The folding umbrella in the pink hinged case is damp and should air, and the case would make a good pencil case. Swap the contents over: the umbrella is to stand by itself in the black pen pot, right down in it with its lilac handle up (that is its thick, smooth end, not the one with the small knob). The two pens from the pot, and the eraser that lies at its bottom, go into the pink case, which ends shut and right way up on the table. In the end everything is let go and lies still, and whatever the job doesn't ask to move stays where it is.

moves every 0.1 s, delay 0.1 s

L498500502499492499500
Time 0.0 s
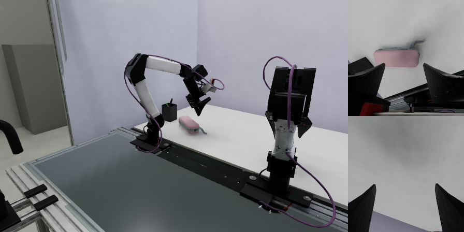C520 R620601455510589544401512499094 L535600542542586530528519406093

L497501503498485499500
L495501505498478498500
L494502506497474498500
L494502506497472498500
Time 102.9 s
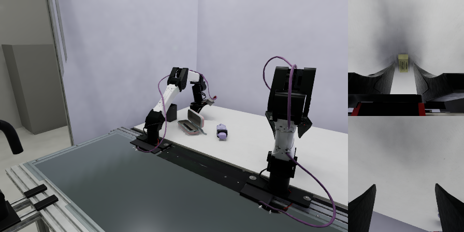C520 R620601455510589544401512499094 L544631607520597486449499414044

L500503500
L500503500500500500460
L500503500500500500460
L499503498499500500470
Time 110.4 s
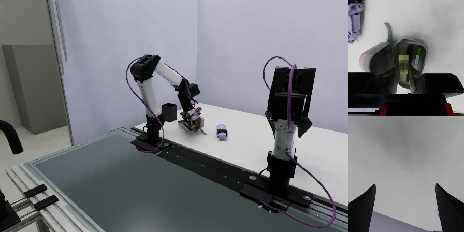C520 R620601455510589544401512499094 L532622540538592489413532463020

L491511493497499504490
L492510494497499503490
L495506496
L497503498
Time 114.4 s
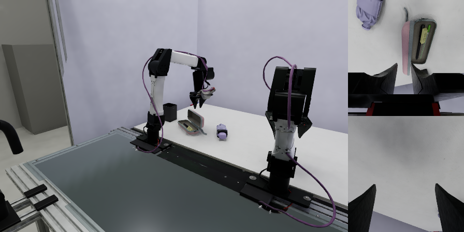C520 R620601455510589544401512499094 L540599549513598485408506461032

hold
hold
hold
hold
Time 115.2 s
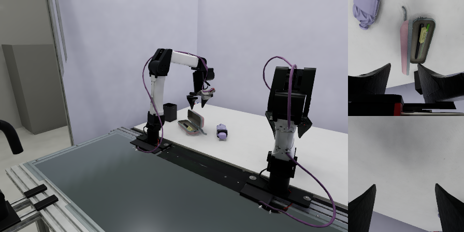C520 R620601455510589544401512499094 L540600550512598485408505462065

L503523500503502495500
L506527502503501494500
L507533503503501495500
L507532503502501495500
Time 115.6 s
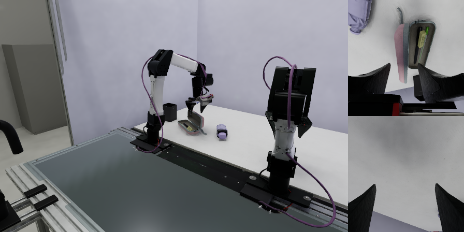C520 R620601455510589544401512499094 L538609548511598484407504463066

L508529504502501495500
L508522504502501495500
L507521503501500496500
L505519502501500497500
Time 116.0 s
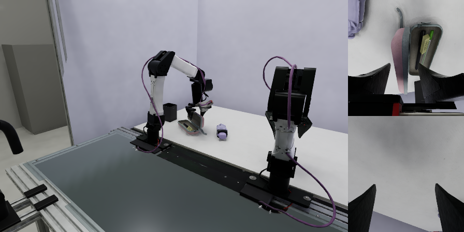C520 R620601455510589544401512499094 L539616549513598486407507463066

L504519501
L502518500
L502516500
L502515500
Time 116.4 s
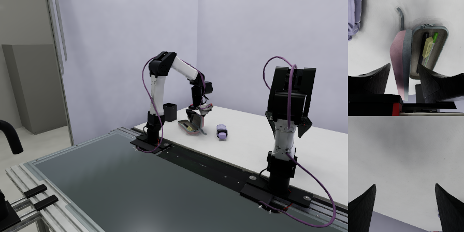C520 R620601455510589544401512499094 L539620549514598486407508463066

L502515500
L501515499
L501512499
L500509499
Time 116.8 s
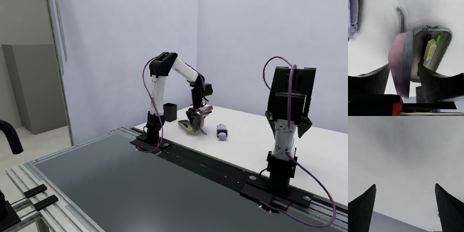C520 R620601455510589544401512499094 L540623549514598487407508463066

L501506499
L500506498
L499506498
L499506498
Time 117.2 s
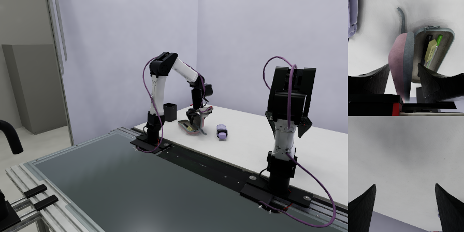C520 R620601455510589544401512499094 L540623549515598487407509463066

L499505498
L501503499
hold
hold
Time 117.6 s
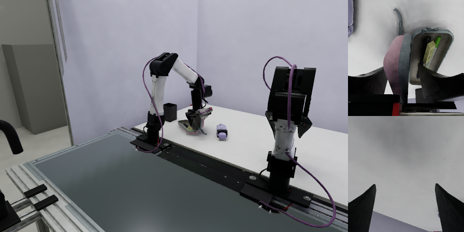C520 R620601455510589544401512499094 L539625549514598487407508463066

hold
hold
hold
hold
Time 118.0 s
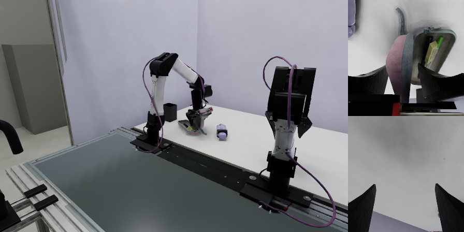C520 R620601455510589544401512499094 L540625549515598487407509463066

L505498502502501493480
L511496505505501485480
L512493505508502479486
L511489504509501475500
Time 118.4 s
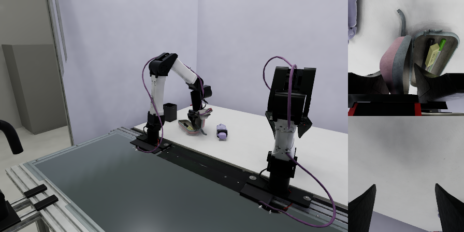C520 R620601455510589544401512499094 L540626549518598488408512464047

L510487505510501473500
L510486505510501473500
L510486505510501473500
L510485505511502473500
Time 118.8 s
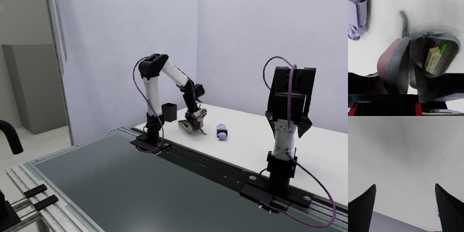C520 R620601455510589544401512499094 L540624548541591496413537466047

L510485505511502473500
L509483505511502472500
L509482506511502472500
L510480506512502472500
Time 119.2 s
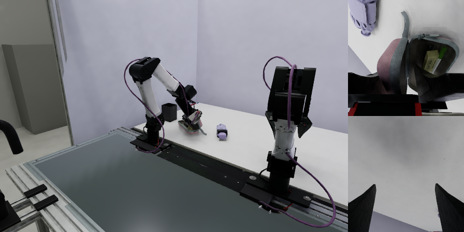C520 R620601455510589544401512499094 L538623547560580502424558470047

L509480505512502472500
L507480504512502473500
L501486501508501479500
L496492498505500484500
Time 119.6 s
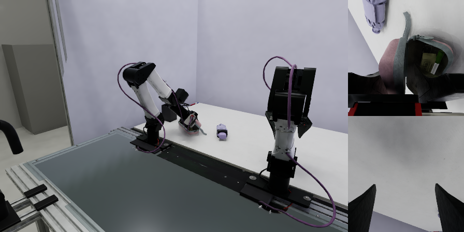C520 R620601455510589544401512499094 L537623546574567507436573474047

L488496491500500494500
L480500484496500501500
L477494481495500505500
L477486481495500506500
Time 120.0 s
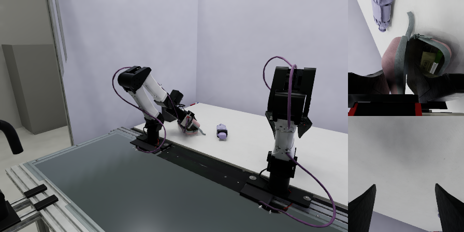C520 R620601455510589544401512499094 L534621545581558509445580477047

L479478482497500505500
L482470485498500504500
L483463488500500502500
L482461489501499502500
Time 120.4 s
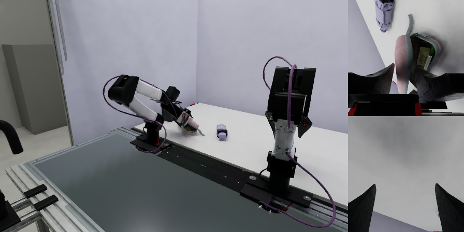C520 R620601455510589544401512499094 L528614539579561509443578476047

L486472491
L491483493
L496491497
L498491500
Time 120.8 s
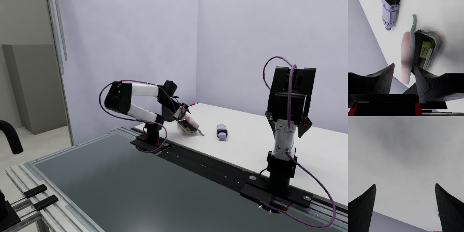C520 R620601455510589544401512499094 L524608537578562509441577476047

L501488503
L502486505503500498500
L502486505503500497500
L502490504503500498500
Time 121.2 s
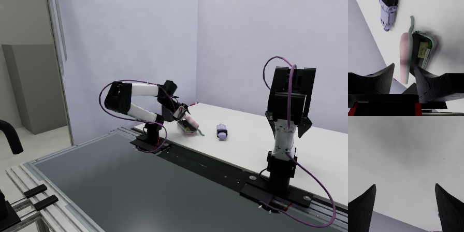C520 R620601455510589544401512499094 L524608536577563508440576475047

L501496501
hold
hold
L497496499497501507520
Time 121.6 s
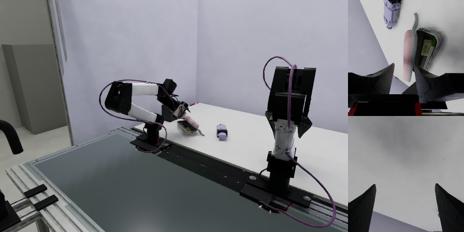C520 R620601455510589544401512499094 L524606537578562510441578476047

L494491499494503514520
L500485506494502518514
L506487512495501519500
L515499513496499518500
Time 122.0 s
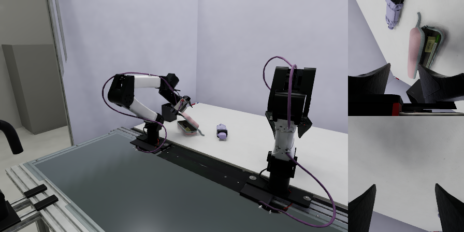C520 R620601455510589544401512499094 L526599538573568505435572476066

L521505515497497516500
L522511513497496515500
L522511513498496514500
L513514511499496512500
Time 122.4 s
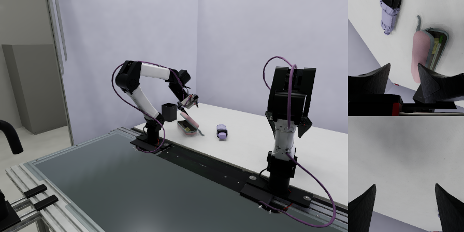C520 R620601455510589544401512499094 L533601540560580497422558475066

L504515508499497511500
L491520504499497512500
L484521501499497513500
L484517499499497512500
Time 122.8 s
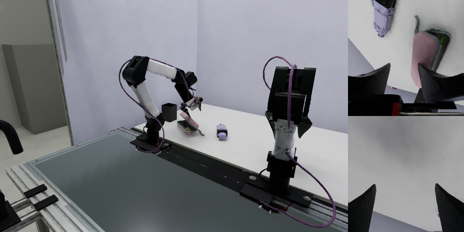C520 R620601455510589544401512499094 L536605541552585495417549473066

L483519498499498512500
L484521497498498512500
L484522498498498512500
L484521497498498511500
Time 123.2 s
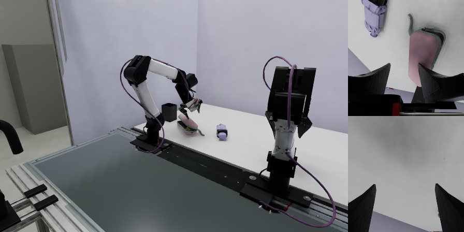C520 R620601455510589544401512499094 L534608541547588494415544472066

L486521496498499510500
L487521496498499510500
L487523495498499510500
L487524495498499510500
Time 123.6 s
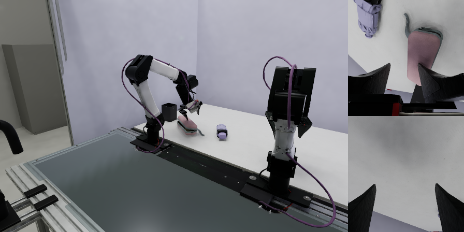C520 R620601455510589544401512499094 L533611542543590493413540471066

L488522495498499509500
L489518497499499507500
L490515497499499506500
L490515497499499506500
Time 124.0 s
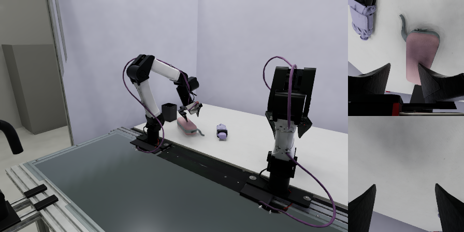C520 R620601455510589544401512499094 L532613541541591492412537471066

L490515497499499506500
L490515497499499506500
L490515497499499506500
L490515497499499506500
L490515497499498506500
L490515497499498506500
L490515497499498506500
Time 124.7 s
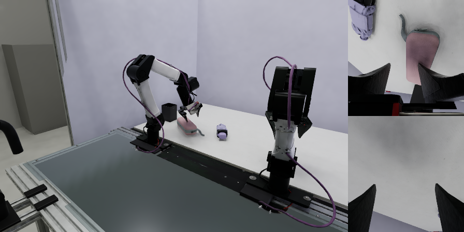C520 R620601455510589544401512499094 L532613541540591493411537472066

L490514497499498505500
L490514498498499505500
L490514497498499505500
L490514497498499505500
L491514496498499505500
L493513500498499505500
L495512503498499505500
L497511507498499505500
L501508510499499505500
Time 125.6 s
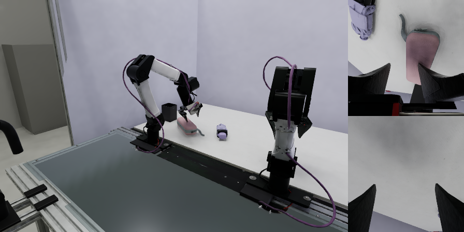C520 R620601455510589544401512499094 L533613541540591493411536472066

L502507512499499504500
L502507513500499504500
L502500511500499503500
L500500500500500500500
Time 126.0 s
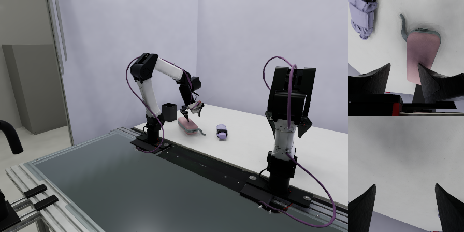C520 R620601455510589544401512499094 L534613543538592491411534471066

L500500500
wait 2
L493490498499499502500
L487480495498498505500
L498467489502502509500
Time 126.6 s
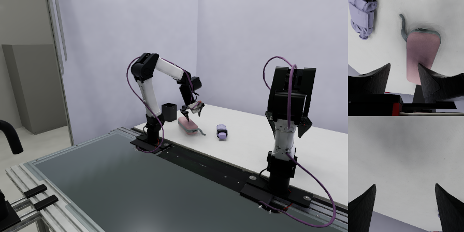C520 R620601455510589544401512499094 L534613543537592491410533470066

L513454485507506512500
L527462480510509511500
L529480478509508511500
L524497479507506512500
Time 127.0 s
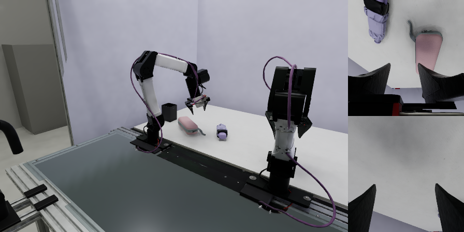C520 R620601455510589544401512499094 L542602537531595493406529482066

L514499489506502509500
L518499489506503507500
L521501487506504506500
L528506480506507507500
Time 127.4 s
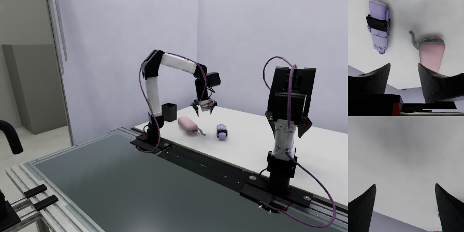C520 R620601455510589544401512499094 L548604531521598495403520491066

L523505483505505505500
L523506484505505505500
L525505485506505504500
L530507482506506505500
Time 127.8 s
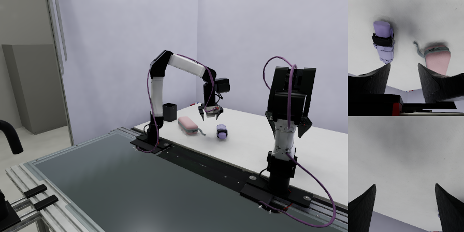C520 R620601455510589544401512499094 L555609524512599497401512501066

L523506485505505504500
L519503489504504504500
L518498493504503502500
L519496492504503502500
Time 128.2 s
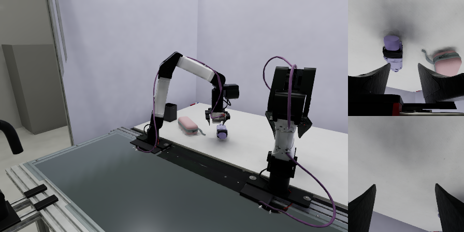C520 R620601455510589544401512499094 L561614518506600499401507509066

L515498490504503503500
L509498492504502504500
L506497495504501503500
L505496497503501503500
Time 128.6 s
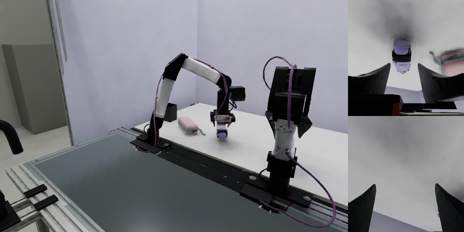C520 R620601455510589544401512499094 L568615514505600502401505514066

L505495497503501503500
L506495497503501503500
L506496496503501503500
L503495498502501502500
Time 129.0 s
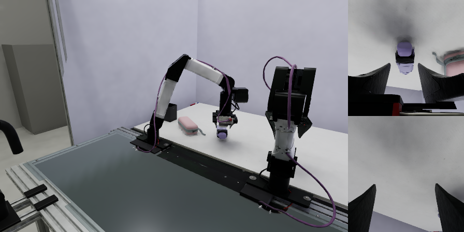C520 R620601455510589544401512499094 L570616513503600503401503516066

L500495500
L499493501
L499493502
L499493502
L499493502
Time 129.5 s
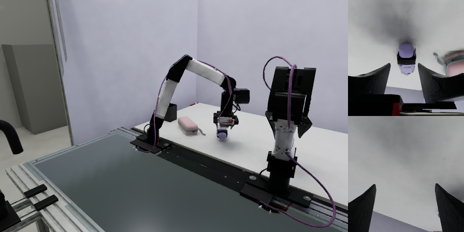C520 R620601455510589544401512499094 L571617512503600503401502516066

L499494501
L499496501
L499498501
hold
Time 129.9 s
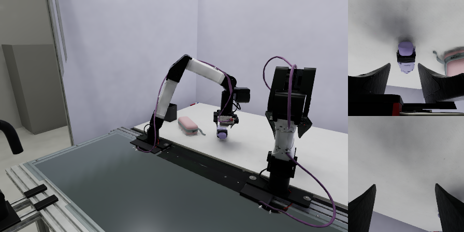C520 R620601455510589544401512499094 L571615512502600504401501516066

hold
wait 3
L501512500500498499500
L502522500500497499500
L502530500500497498500
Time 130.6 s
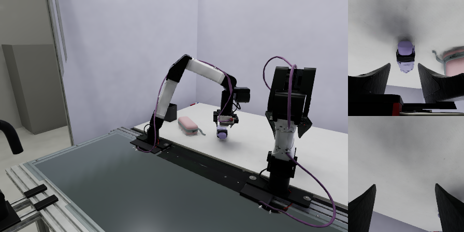C520 R620601455510589544401512499094 L570615512502600505401501516066

L500529501
L499526501
L501521500
L500520500500499499500
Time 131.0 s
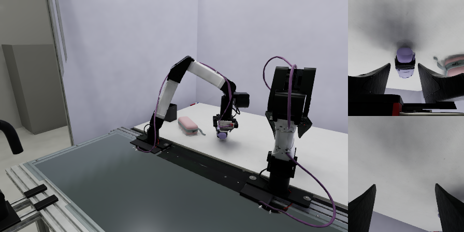C520 R620601455510589544401512499094 L570621513502600505401501514066

L498520500
L497519501500500501500
L496518501
L497518501
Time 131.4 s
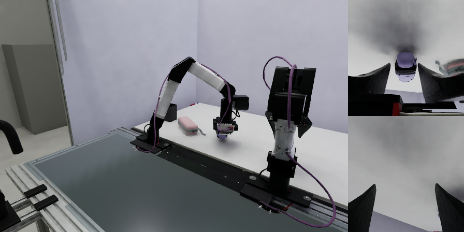C520 R620601455510589544401512499094 L571625513503600505401502513066

L496518501
L496515501
L496512500
L497509500
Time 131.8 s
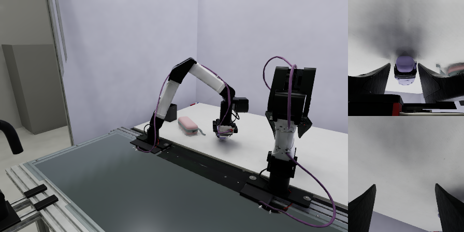C520 R620601455510589544401512499094 L570627513502600505401502513066

L497509501
L496509501
L496509501
L496507501
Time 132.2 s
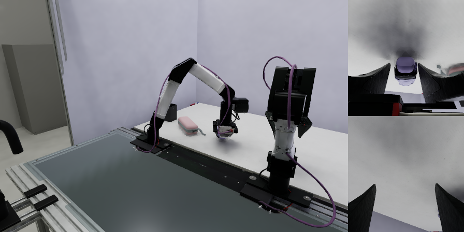C520 R620601455510589544401512499094 L570628513503600505401502513066

L498504500
hold
hold
hold
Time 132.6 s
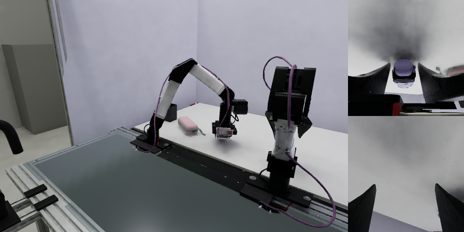C520 R620601455510589544401512499094 L570630513502600505401501513066

hold
L500499500500500501460
L499499500500500501460
L500499500500500501460
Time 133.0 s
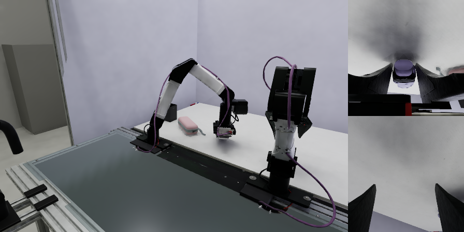C520 R620601455510589544401512499094 L570630513502600505401502513048

L500499500500500501462
L500499500500500501462
L500499500500500501462
L496482500500499502490
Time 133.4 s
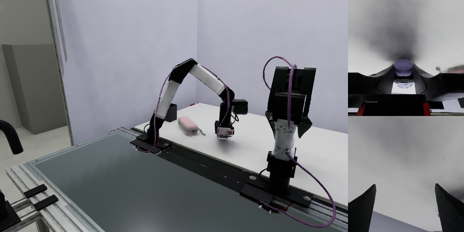C520 R620601455510589544401512499094 L570630513502600505401502513039

L493465500499498502490
L494454504497493495490
L499447509495488486490
L497445515494483479490
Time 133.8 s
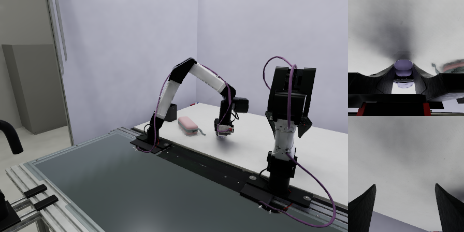C520 R620601455510589544401512499094 L568626512498600502401498512039

L492444521493479476490
L486451524492478476490
L486456523492478477490
L487458522492479476490
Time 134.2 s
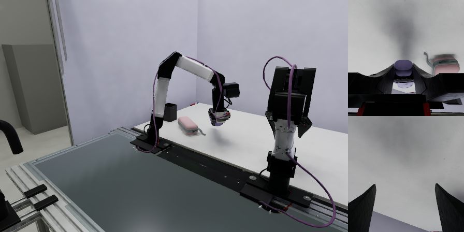C520 R620601455510589544401512499094 L563612518514599498401514493039

L489458522492480475490
L489458523492480474490
L489457525492480474490
L490457525492480474490
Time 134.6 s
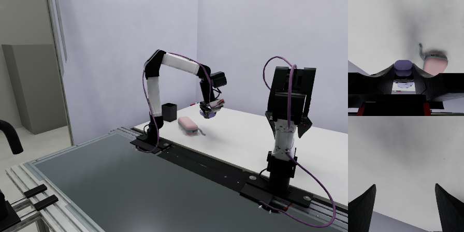C520 R620601455510589544401512499094 L555602526531595495408529472039

L490458525492481473490
L490458525492482473490
L490459526492482473490
L491457527493482472490
